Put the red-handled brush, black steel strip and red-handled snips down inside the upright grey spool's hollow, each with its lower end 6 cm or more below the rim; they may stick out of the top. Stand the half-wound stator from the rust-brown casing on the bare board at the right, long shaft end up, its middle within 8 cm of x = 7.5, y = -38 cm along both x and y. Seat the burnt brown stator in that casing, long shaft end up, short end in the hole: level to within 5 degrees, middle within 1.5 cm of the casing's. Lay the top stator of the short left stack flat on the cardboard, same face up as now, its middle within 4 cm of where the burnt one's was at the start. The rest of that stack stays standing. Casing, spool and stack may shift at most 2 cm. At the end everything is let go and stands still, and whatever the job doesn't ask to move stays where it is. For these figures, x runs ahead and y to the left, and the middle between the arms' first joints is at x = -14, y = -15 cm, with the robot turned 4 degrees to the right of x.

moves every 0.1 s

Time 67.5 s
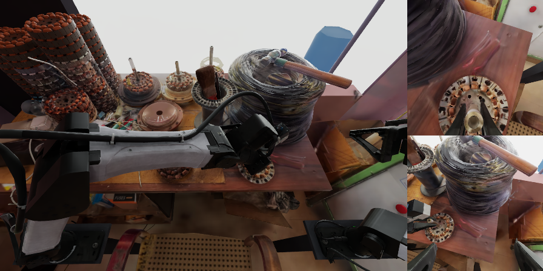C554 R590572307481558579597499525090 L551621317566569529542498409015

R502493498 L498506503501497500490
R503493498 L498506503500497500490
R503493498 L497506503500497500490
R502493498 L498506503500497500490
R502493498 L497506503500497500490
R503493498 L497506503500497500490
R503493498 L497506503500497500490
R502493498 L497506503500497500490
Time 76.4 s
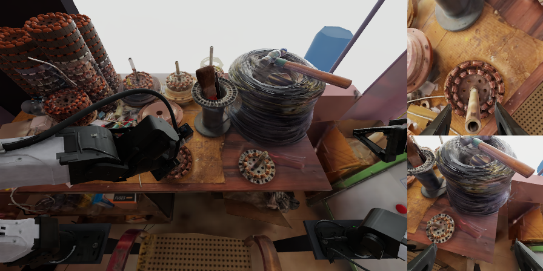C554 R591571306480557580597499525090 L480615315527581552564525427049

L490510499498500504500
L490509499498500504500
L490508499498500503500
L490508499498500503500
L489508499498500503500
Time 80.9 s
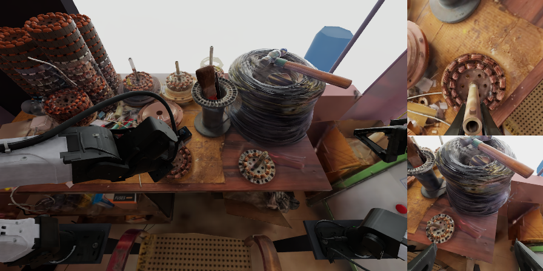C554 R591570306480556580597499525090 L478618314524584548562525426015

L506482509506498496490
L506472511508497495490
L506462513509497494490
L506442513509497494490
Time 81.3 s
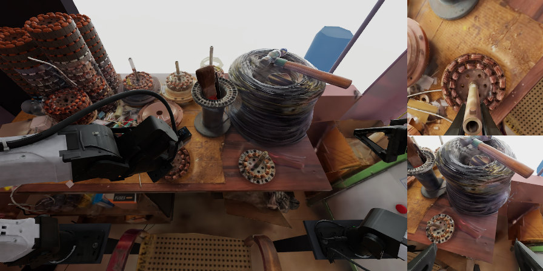C554 R591570306480556580597499525090 L477618314522585547562525425015

L508423514510497492490
L513427516512497489490
L511429527511493486490
L501433533507490487490
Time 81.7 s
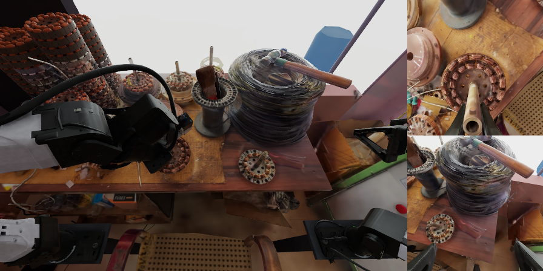C554 R591570306480556580597499525090 L477604315522586547562525426015

L492431544501485488490
L488432555499481488490
L491442557500482487490
L494452552500485486490
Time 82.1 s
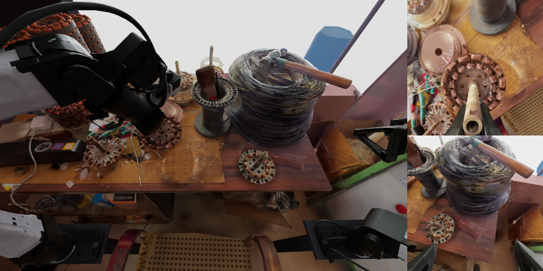C554 R591570306480556580597499525091 L471591331515589544576518438015

L495462544499488487490
L495471541498489487490
L495475542498490487490
L495475543499490487490
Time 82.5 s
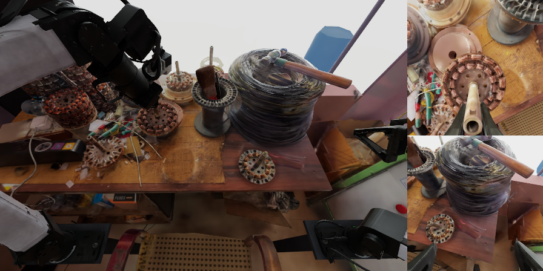C554 R591570306480556580597499525091 L467589342512591539584511447015

L494478543499490488490
L494481542499491489490
L496484538499492489490
L498488533500495490490
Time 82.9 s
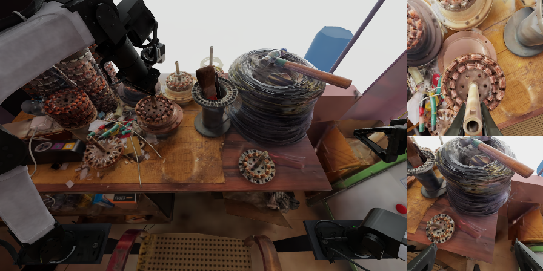C554 R591570306480556580597499525091 L462592358509594532590506458015

L500489527501497490490
L501488522502499491490
L503484516503500491490
L504483513504501491490
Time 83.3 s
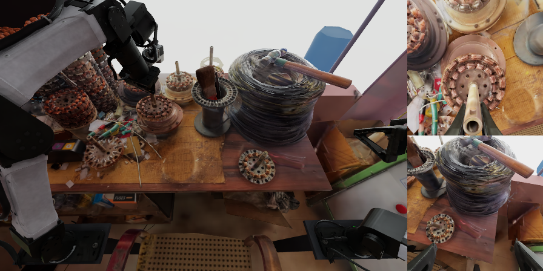C554 R591570306480556580597499525091 L459596365508595529592504462015

L504482511504502491490
L505482510504502492490
L505482510505502492490
L505482509505502492490
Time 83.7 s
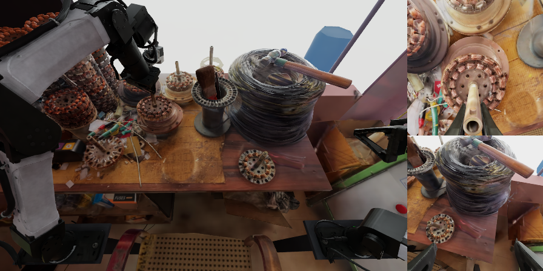C554 R591570306480556580597499525091 L459598367508596527592503462015

L504481508505502492490
L505481510505502492490
L506480509505502492490
L506477507506502492490
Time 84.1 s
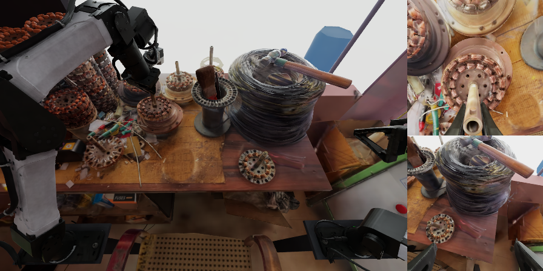C554 R591570306480556580597499525091 L458601369508596526593503462015

L506476504506502492490
L507475503506502492490
L507475503506502492490
L507475503506502492490
L507475503506502492490
L507475503506502492490
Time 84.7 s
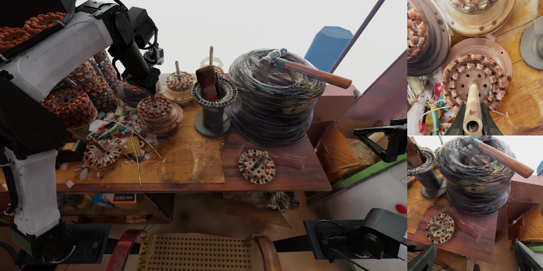C554 R591570306480556580597499525091 L458601369509596526592502462015

L506475503506502492490
L505477502505502494490
L502480499504501496490
L501483498503500497490
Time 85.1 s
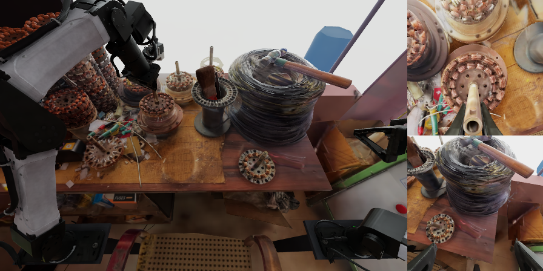C554 R591570306480556580597499525091 L459598371513595529592500461015

L500487497502500497490
L499487497502500497490
L499487497502500498490
L499487497502500498490
L500487497502500498490
L500487497502500498490
L500487497503500498490
L500487498503500498490
L500487497502500498490
L500487497502500497490
L500487497502500497490
L500491496503500497490
L499495495503500497490
L498499493502500497490
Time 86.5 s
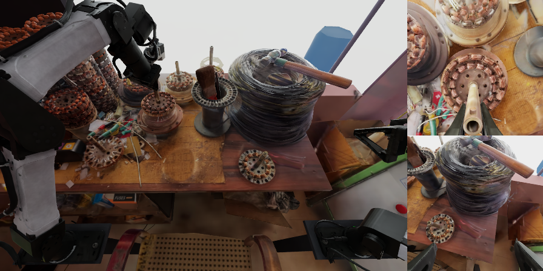C554 R591570306480556580597499525091 L460599372514594531592499461015

L496500487
L496497486
L497495489503500497490
L497499489501500497490
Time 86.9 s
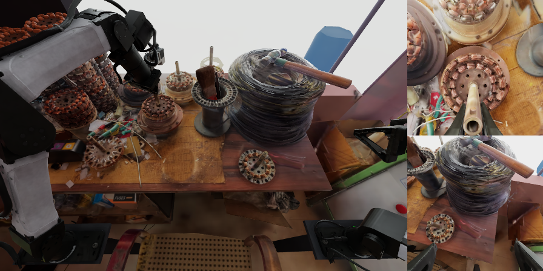C554 R591570306480556580597499525091 L460602371514594532592499461015

L497503490
L497506491
L498509491
L498511491
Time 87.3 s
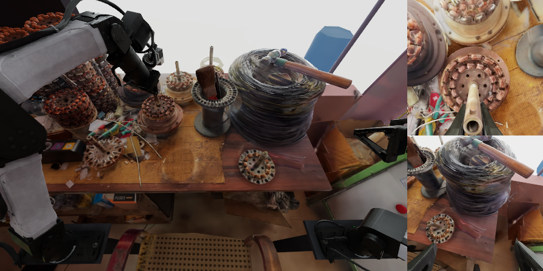C554 R591570306480556580597499525091 L459603371515593534592499461015

L498513492
L498516492
L499519492497500500490
L499518492497500500490
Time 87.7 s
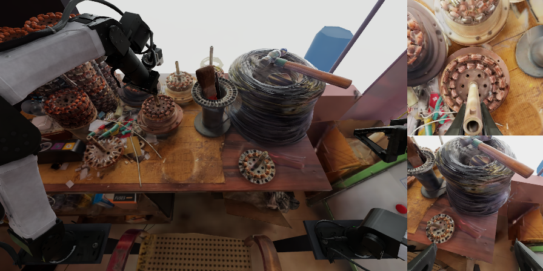C554 R591570306480556580597499525091 L459603370516592535592499461015

L499518493496500500490
L499518493496500501490
L499518493495500501490
L499518493495500501490
L499518493496500501490
L499518493496500501490
L499518493495500501490
L499518493495500501490
L499518493496500500490
L499518494496500501490
L499518493495500501490
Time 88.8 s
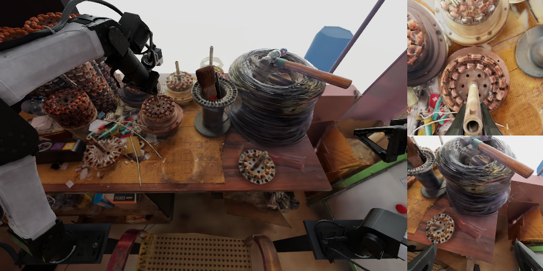C554 R591570306480556580597499525091 L459603370516592536592499461015

L499518493495500501490
L499518494495500501490
L499511494495500501490
L499503494495500501490
L499497494495500501490
L500491497496500500490
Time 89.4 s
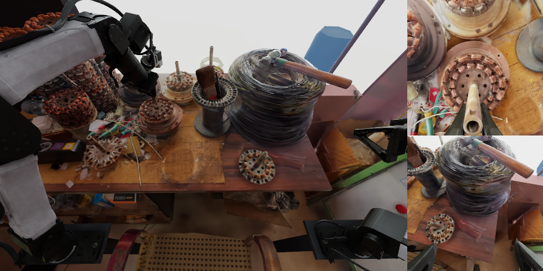C554 R591570306480556580597499525091 L458603368515594531592499461015

L502490503
L502493503
L502498503
L502501501
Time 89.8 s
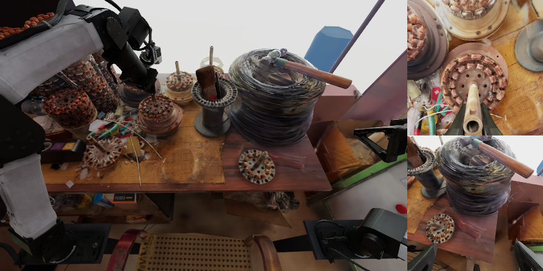C554 R591570306480556580597499525091 L458600368515594531592499461015

L502504501
L502507501
L502510501
L501514499
L500516496
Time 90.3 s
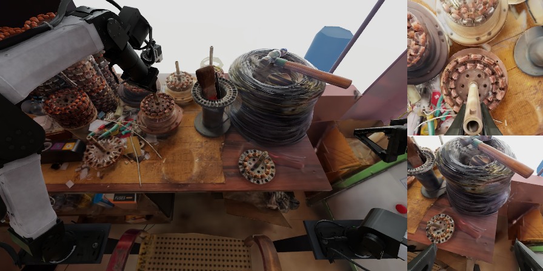C554 R591570306480556580597499525091 L459600370516593534592499461015

L499519493496500500490
L499517493497500500490
L499514494
L499512493
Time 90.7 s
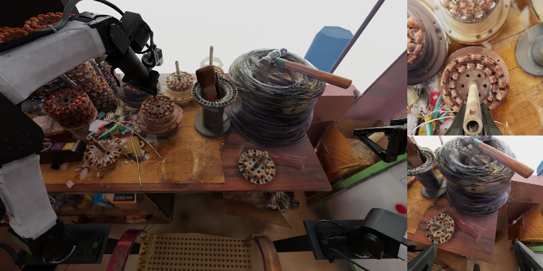C554 R591570306480556580597499525091 L459603370516593533592499461015

L499512493497500500490
L499512493497500500490
L499512493497500500490
L499512493497500500490
L499512493497500500490
L499512493497500500490
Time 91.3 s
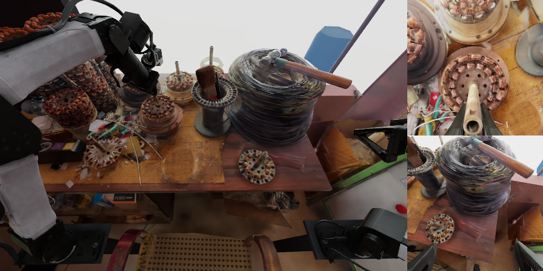C554 R591570306480556580597499525091 L459603370516593534592499461015

L499512494496500500490
L499512494496500500490
L499511495496500500490
L499511495496500501490
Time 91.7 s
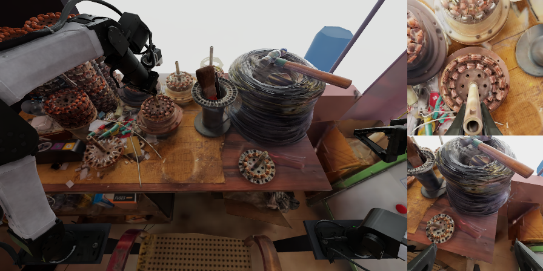C554 R591570306480556580597499525091 L459603370516592535592498461015

L500511495496500501490
L500511495496500501490
L500511495496500501490
L499511495496500501490
L499511495496500501490
L499511495496500501490
L500511495496500501490
L501497498500500499490
L503482502504500497490
L503483502504501497490
L503484502504500497490
L503484502504500497490
L503484502504501497490
L502477500505501496490
L502470499507501495490
L501467498507501495490
L501465496507501495490
L501468494505501496490
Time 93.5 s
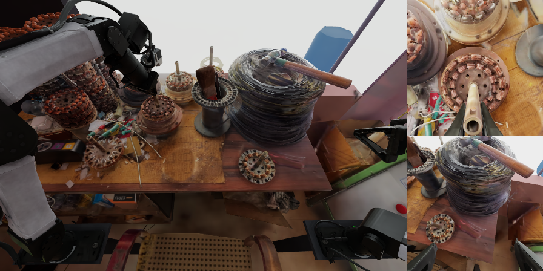C554 R591570306480556580597499525091 L459603370517592535592498461015

L500471492504501496490
L500471494504501497490
L500474495505501497490
L501475498505500497490
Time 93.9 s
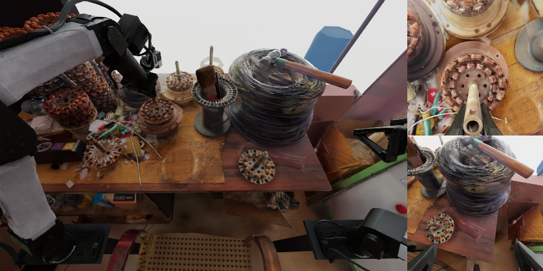C554 R591570306480556580597499525091 L458603368516593532592497461015

L501477500505500497490
L501477500505500497490
L501479500505500497490
L501479500505500497490
L501479500505500497490
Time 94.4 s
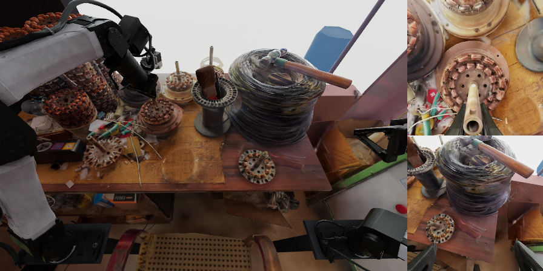C554 R591570306480556580597499525091 L458604368516594531592497461015

L501477500505500497490
L501477500505500497490
L501477500505500497490
L501477500505500497490
L501477500505500497490
L501477500505500497490
L501478500505500497490
L501479501505500498490
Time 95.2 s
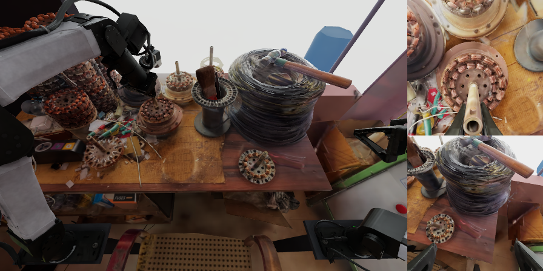C554 R591570306480556580597499525091 L458602367517593533592497460015

L501485502504500498490
L502491503
L502493503
L502494503
L502494504
L502494503
L502494504
L502494503
L502494504
L502494504
L502494503
L502494504
L503498506
L503502509
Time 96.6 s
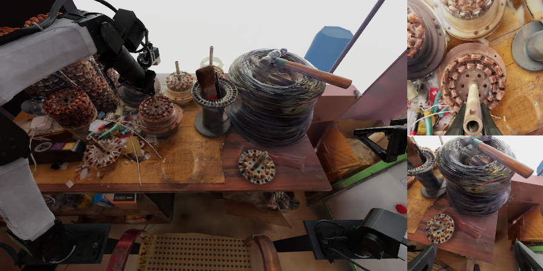C554 R591570306480556580597499525091 L458600367518592534592497460015

L504508510500500501490
L504515510499500501490
L503515509
L503520509497500502490
L503524509496500502490
L503525509496500503490
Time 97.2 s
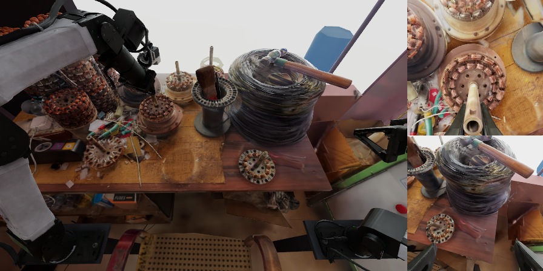C554 R591570306480556580597499525091 L458600367518592534592497460015

L503528509495500503490
L502529508495500503490
L502529507495500503490
L502528506495500503490
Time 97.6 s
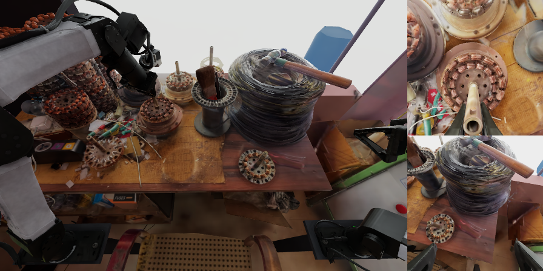C554 R591570306480556580597499525091 L458602367517593533592497460015

L501528505494500503490
L501530504494500504490
L501529504494500503490
L501527504495500503490
L501526504495500503490
L501526504495500503490
L501526504495500503490
L501526504495500503490
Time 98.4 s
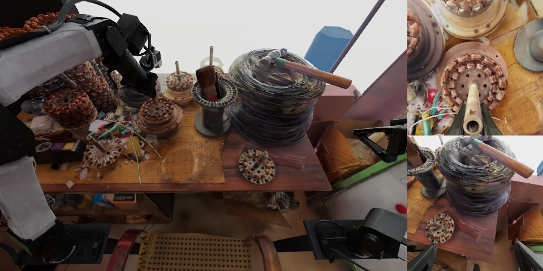C554 R591570306480556580597499525091 L458603367517593532592497460015

L501526504495500503490
L501523503495500503490
L500516502497500502490
L500512501
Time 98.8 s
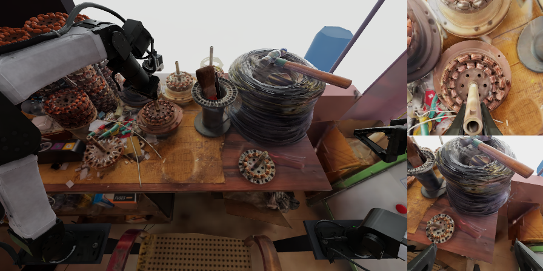C554 R591570306480556580597499525091 L459606368516594530592497461015

L500512501497500502490
L500512501497500502490
L500512501
L500511501
L500512501
L500511501
L500512501
L500511501
L500511501
L500508500499500501490
L500504500500500500490
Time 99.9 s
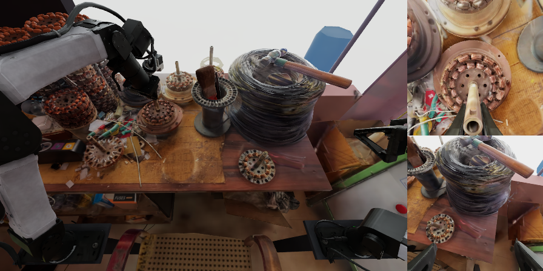C554 R591570306480556580597499525091 L459606368516594530592497461015

L500505500500500500529
L500505499500500500529
L498507496498500501521
L496513491495500502500
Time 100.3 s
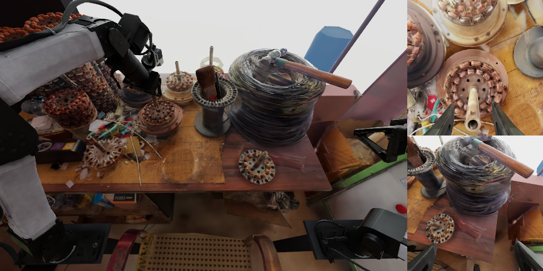C554 R591570306480556580597499525091 L460603370518592535592497460043

L496517491494500503500
L496518491493500503500
L494503486493500503500
L491489482493500503500
L485479478497502508496
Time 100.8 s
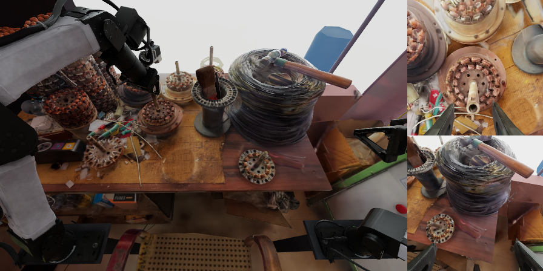C554 R591570306480556580597499525091 L459598368518592534592497460043

L479475476501503512500
L474484477504505519492
L470496480506506524494
L469511480505507528491
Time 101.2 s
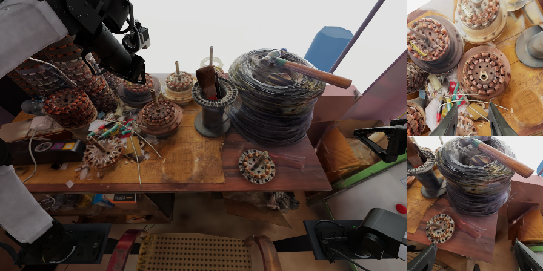C554 R591570306480556580597499525091 L452584363510588546590512458033

L468523481503507530493
L467527482502506532491
L466526482502506532494
L465524482503506532492
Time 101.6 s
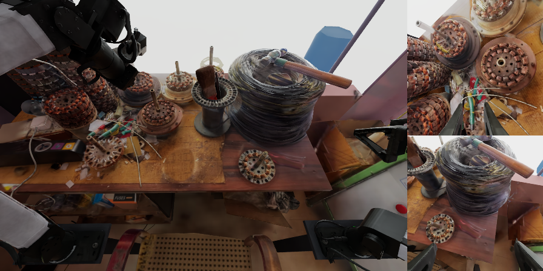C554 R591570306480556580597499525091 L445583360494582556582536456022

L464524483503506533494
L464525484503506533492
L463528486502506534494
L462530487502506534494
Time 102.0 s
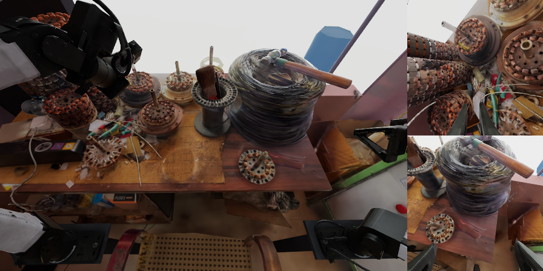C554 R591570306480556580597499525091 L437582358480570569569560459011

L462532488501506535500
L460535490500505535500
L459538493499505536500
L457542494498505536500
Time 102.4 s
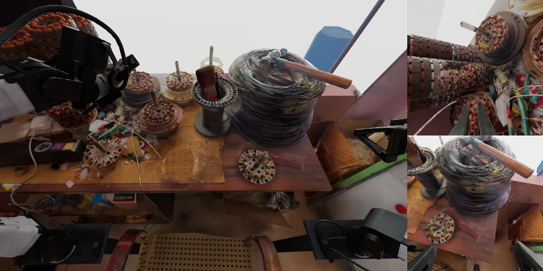C554 R591570306480556580597499525091 L429583360471550581551580469009

L454545495497504537500
L457546493493503533491
L462548491489502529491
L469546491488501524500
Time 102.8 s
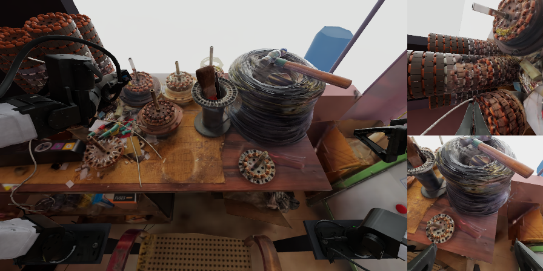C554 R591570306480556580597499525091 L417585361463534586531592477000

L475544492488501519500
L483542491487501515500
L485542491487501511500
L487540491488501508500
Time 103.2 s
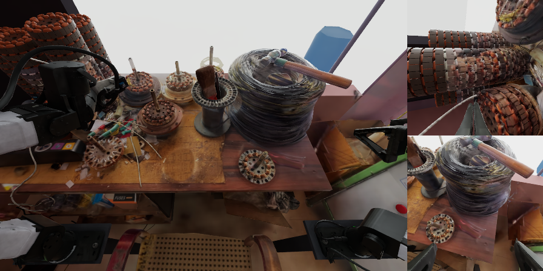C554 R591570306480556580597499525091 L412587361459530586521595477000

L487540491488501506500
L489541492488501505500
L489541492488501505500
L489542492488501505500
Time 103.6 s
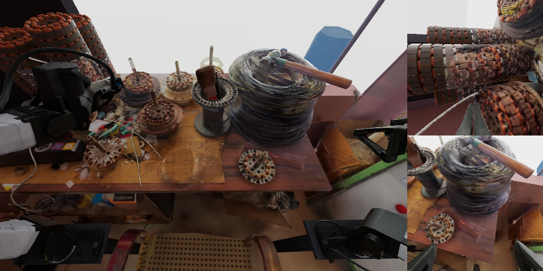C554 R591570306480556580597499525091 L409587362459530586520595476000

L492541491488501504500
L495540491488501504500
L497539491489501504500
L497539491489500504500
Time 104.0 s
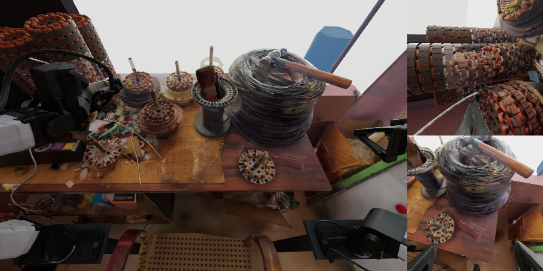C554 R591570306480556580597499525091 L408588362459529586519595476000

L496539491488500503500
L496539491488500503500
L496539491488500503500
L496538491488500503500
L496538491489500503500
L496538491489500503500
